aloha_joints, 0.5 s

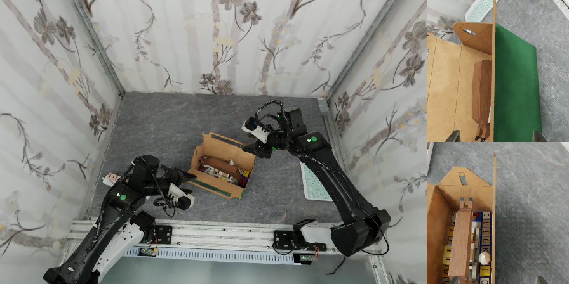R joints 24 78 79 -48 -32 -34, 289 -77 273, 30 71 -63, 94 -35 5, 56. L joints -27 37 44 -46 37 83, 142 122 221, 27 -80 -54, -66 26 -71, 55. Camera -122 33 974, 50 2 -86, 4 -100 0
[-0.479, 0.648, 0.763, -0.794, 0.647, 1.457, 0.58, 0.418, 1.360, 1.377, -0.845, -0.558, -0.600, 0.59]

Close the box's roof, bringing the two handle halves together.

[-0.484, 0.652, 0.758, -0.783, 0.605, 1.450, 0.59, 0.427, 1.371, 1.354, -0.846, -0.539, -0.588, 0.59]
